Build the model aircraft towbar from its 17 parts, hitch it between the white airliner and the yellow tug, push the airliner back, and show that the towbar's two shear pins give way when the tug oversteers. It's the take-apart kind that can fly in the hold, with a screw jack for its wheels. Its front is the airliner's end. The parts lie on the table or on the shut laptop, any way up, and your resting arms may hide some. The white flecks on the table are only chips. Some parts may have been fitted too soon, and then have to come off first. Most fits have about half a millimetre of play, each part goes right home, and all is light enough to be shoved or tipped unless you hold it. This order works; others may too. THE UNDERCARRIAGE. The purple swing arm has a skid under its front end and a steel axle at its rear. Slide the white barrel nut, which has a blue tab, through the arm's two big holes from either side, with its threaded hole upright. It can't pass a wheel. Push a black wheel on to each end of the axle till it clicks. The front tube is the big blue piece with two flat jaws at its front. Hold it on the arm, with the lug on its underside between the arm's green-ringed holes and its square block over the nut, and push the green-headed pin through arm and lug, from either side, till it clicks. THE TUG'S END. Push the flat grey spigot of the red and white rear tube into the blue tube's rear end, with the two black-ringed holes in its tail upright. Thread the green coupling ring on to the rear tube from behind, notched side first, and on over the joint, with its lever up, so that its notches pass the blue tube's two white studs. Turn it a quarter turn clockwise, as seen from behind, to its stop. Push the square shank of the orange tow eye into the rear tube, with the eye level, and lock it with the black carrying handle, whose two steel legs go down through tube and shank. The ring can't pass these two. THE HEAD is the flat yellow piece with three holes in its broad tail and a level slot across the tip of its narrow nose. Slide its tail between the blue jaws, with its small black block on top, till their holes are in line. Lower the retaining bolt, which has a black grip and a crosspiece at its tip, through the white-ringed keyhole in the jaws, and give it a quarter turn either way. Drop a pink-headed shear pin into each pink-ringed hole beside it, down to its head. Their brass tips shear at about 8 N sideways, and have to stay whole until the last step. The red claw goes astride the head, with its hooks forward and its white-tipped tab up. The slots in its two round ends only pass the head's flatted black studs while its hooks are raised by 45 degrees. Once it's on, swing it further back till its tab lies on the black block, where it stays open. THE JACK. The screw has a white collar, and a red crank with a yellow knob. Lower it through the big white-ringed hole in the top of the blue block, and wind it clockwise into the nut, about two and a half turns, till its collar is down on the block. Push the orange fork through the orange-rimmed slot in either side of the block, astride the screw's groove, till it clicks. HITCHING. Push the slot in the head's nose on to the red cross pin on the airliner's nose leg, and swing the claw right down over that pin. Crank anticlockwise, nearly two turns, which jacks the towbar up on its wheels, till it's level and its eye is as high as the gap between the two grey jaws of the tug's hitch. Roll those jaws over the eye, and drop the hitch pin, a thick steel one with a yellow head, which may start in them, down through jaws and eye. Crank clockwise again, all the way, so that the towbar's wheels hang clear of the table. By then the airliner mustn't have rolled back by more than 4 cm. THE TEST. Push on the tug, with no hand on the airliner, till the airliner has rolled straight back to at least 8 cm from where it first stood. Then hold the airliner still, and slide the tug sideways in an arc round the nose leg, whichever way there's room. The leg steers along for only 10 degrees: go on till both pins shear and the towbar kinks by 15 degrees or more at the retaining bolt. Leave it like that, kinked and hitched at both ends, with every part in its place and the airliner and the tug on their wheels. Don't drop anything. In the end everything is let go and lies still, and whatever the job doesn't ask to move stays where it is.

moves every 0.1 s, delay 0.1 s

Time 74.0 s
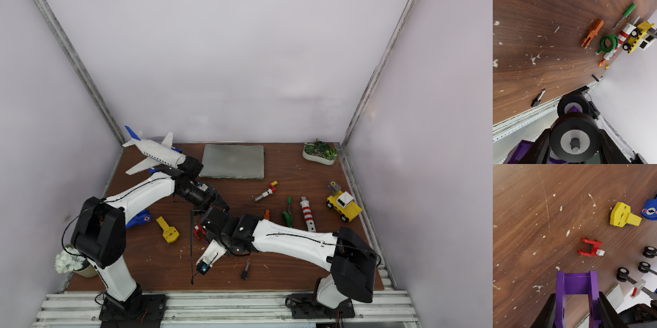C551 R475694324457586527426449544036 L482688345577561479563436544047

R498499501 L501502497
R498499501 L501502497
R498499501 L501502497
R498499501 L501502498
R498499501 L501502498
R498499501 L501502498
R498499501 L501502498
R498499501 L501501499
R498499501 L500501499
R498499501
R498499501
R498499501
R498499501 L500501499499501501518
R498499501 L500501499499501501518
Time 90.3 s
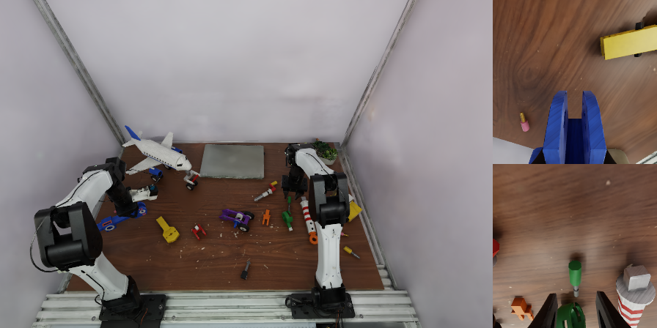C551 R548716378497599485599501484038 L394705353500600500550500413030

R498520496496499500500
R498522493495499500500
R498523492494499499500
R498520494495499499500
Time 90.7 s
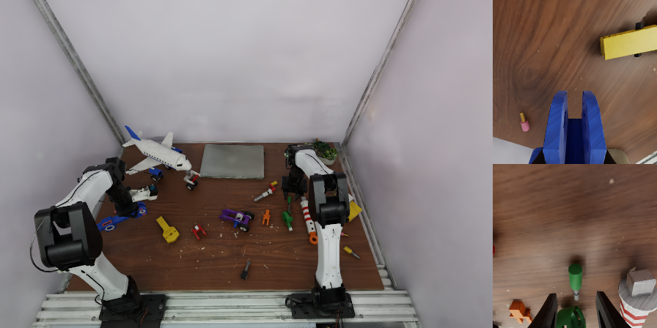C551 R548718377497599484599501484038 L394705353500600500550500413030

R498517496496499500500
R498516496496499500500
R498515496496499499500
R498514497496499499500
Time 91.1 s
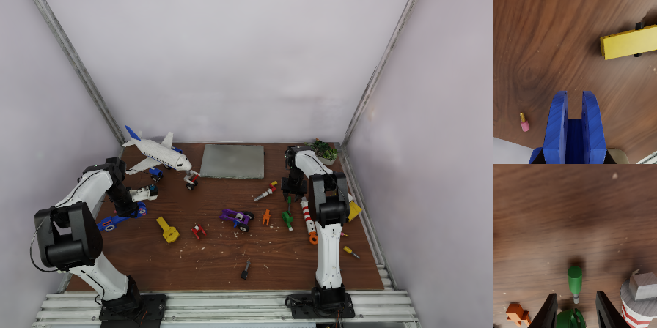C551 R548719377497599484599501484038 L394705353500600500550500413030

R498514496496499499500
R498513497496499499500
R498508498498499500462
R499503499499499500462
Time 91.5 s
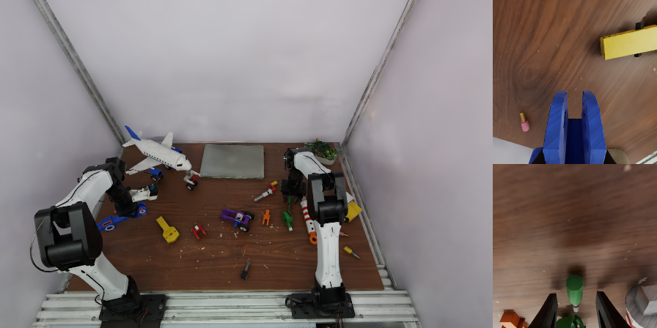C551 R548722376497598481599500484027 L394705353500600500550500413030

R499499500500499500484
R500499500500499500489
R500499500500500500489
R500499500500500500489
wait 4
R500483497499498500490
R500468493497497500490
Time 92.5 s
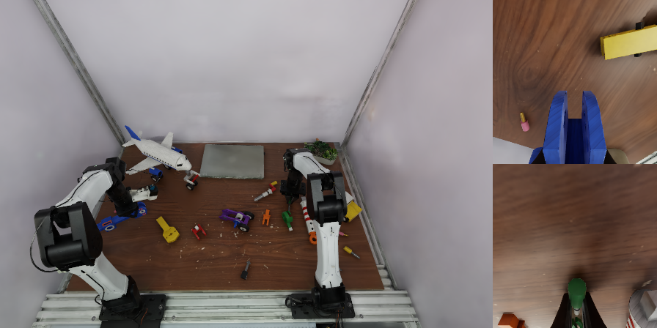C551 R548723375497598480599500484012 L394705353500600500550500413030

R496465494498493500490
R492468495500489500490
R489474494501486500490
R488475496503485501490
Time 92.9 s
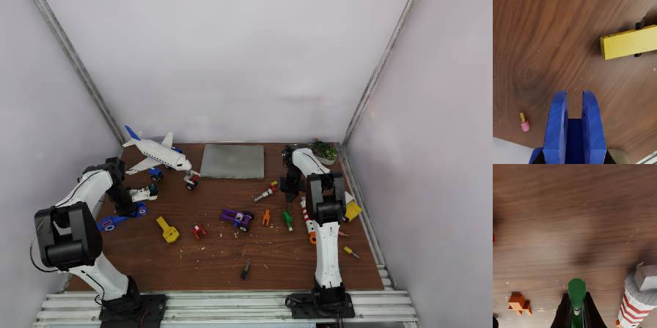C551 R546717375498597478600500490012 L394705353500600500550500413030

R484472498505481501490
R481470499507478502490
R477468498507474502490
R476468497507473502490
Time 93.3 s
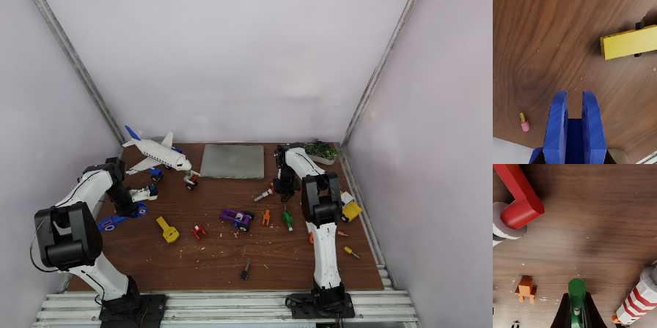C551 R538713373501598479599502512012 L394705353500600500550500413030

R477469496507472502490
R478470494506472502490
R479470493506472502490
R479469493506472502490
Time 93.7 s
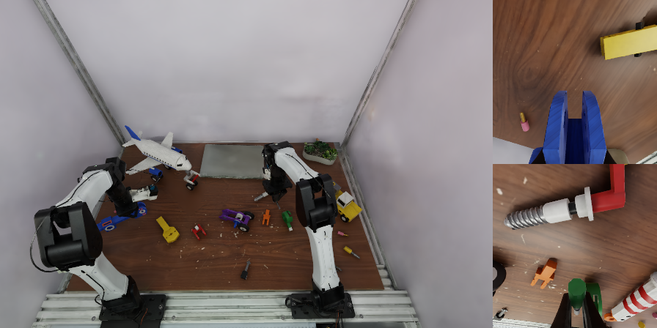C551 R530709370504598482592504539012 L394705353500600500550500413030

R479469492506472502490
R479469491506472502490
R479469490506472502490
R479470489506472502490
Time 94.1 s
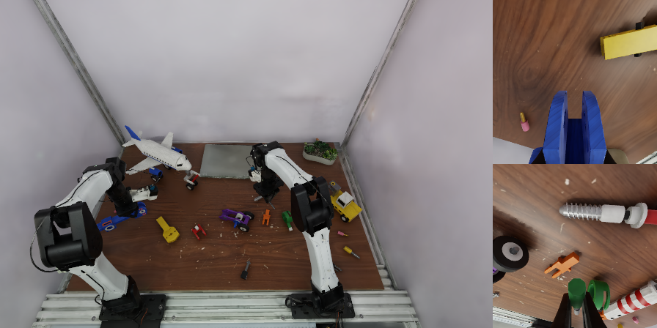C551 R523705367506599485579504561012 L394705353500600500550500413030

R480470489506472502490
R480470489506472502490
R480470489506472502490
R480471488506472502490
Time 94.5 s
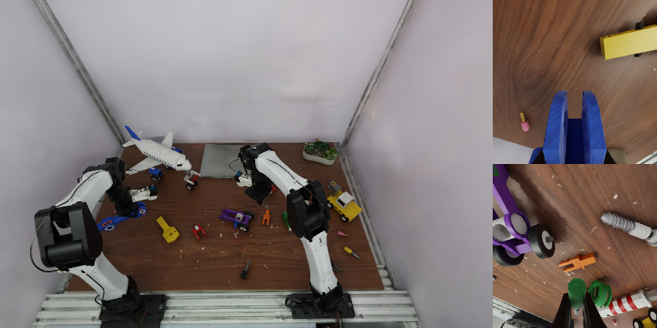C551 R514701363509599490556503583012 L394705353500600500550500413030

R481473488506472502490
R481476488506472503490
R480479488506472503490
R480482488506472503490
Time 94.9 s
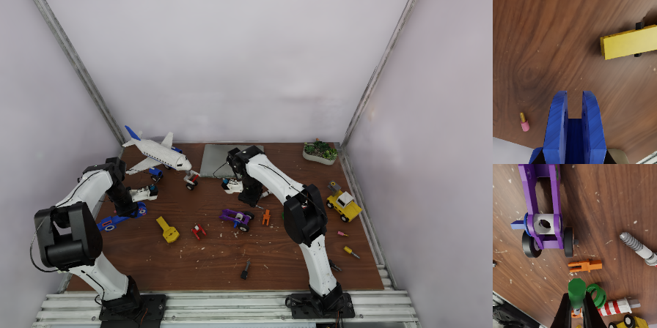C551 R507697358509599494531502595012 L394705353500600500550500413030

R479487488506472503490
R479492488506472502490
R479497488506473502490
R479499489507473503490
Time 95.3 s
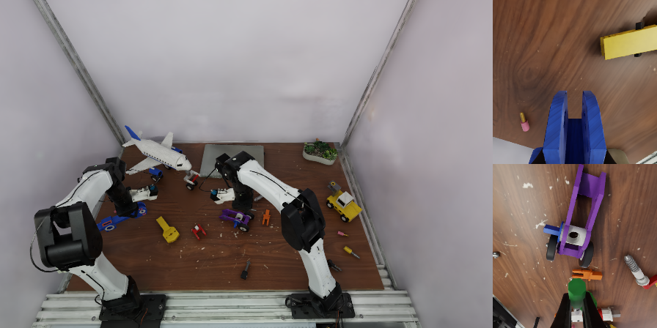C551 R499697353510600499503501600012 L394705353500600500550500413030

R479500488507472503490
R479501489507472503490
R478501488507472504490
R479503488507472504490
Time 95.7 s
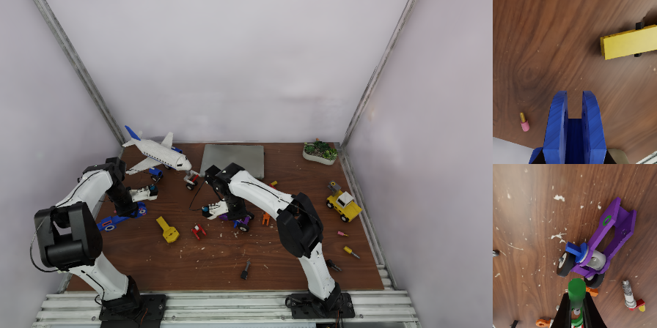C551 R493702346509600503475499597012 L394705353500600500550500413030

R480503486506472503490
R479502486506472504490
R480502486506472504490
R481503485506473504490
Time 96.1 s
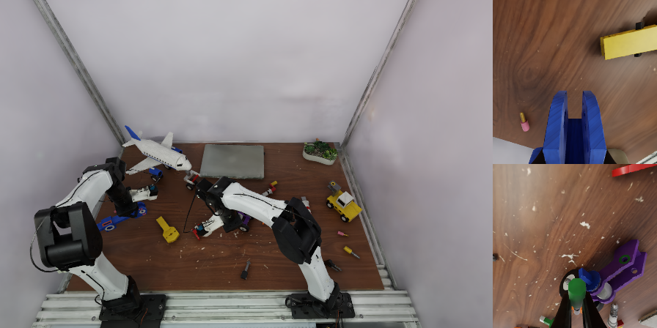C551 R488706340508599506452499588012 L394705353500600500550500413030

R482502484507473503490
R481502484507472503490
R482502483507472503490
R484503483506472504490
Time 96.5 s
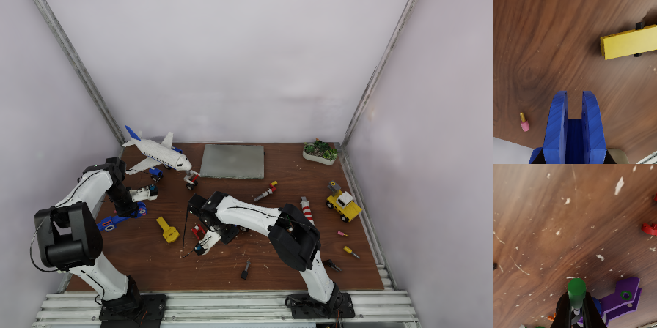C551 R483711333507599510429498571012 L394705353500600500550500413030

R485503482506473504490
R485502482506473504490
R484501482506473504490
R485500484506475505490
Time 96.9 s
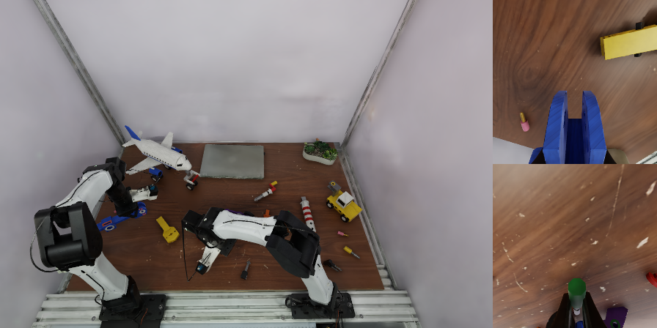C551 R480716325504599513413497549012 L394705353500600500550500413030

R488498490506481505490
R492498495505488504490
R495499500504493504490
R497501501503495503490
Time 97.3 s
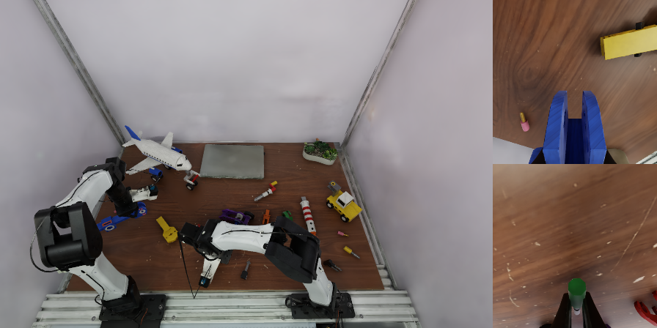C551 R478720320500599516405495531012 L394705353500600500550500413030

R499501500502497502490
R499501500502497502490
R499502499502497502490
R501504499501498501490
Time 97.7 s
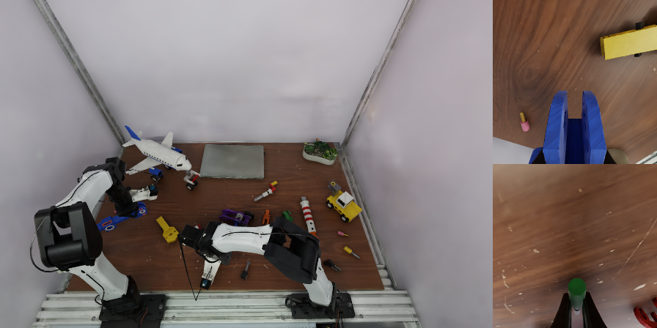C551 R478721319499599516404495529012 L394705353500600500550500413030

R501503499
hold
hold
hold
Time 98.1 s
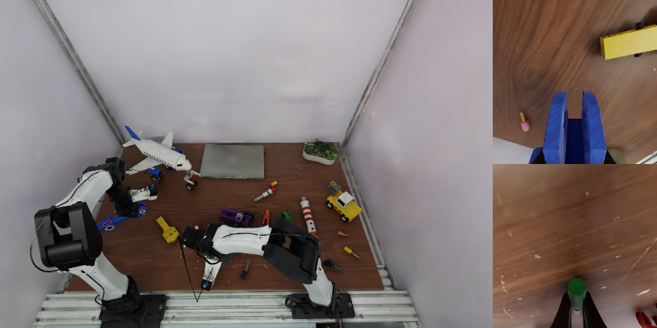C551 R478722319499599517404495528012 L394705353500600500550500413030

hold
hold
hold
hold
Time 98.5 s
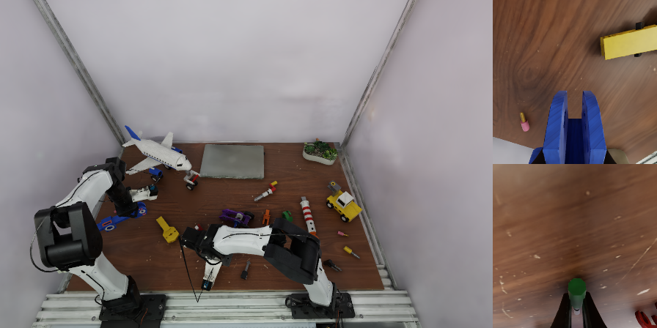C551 R478722319499598518404494527012 L394705353500600500550500413030

hold
hold
R500500500500499499518
R500500500500499499518
R500500500500500500515
